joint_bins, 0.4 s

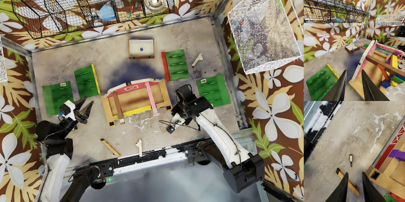R joints 15 85 56 -64 -20 -111, 202 -187 91, -16 30 -94, 82 58 4, 29. L joints 4 77 33 28 50 9, 360 194 208, 66 -74 -17, -74 -67 7, 34. Camera 248 -70 867, 8 -2 -100, -21 -98 0

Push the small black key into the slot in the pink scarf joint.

130 131 122 136 129 126 80 128 128 128 128 128 128 94
